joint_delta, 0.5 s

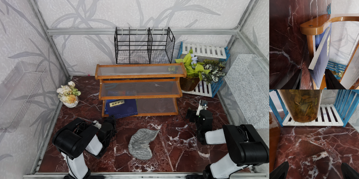R joints 2 92 20 48 13 5, 378 -333 72, 89 -20 -41, -22 -98 1, 92. L joints -28 102 13 66 -19 -98, 335 186 41, 92 -11 -39, 38 -5 92, 44. Camera -125 52 885, 64 0 -77, 0 -100 0

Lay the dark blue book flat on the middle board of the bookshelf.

L583521534512649562492
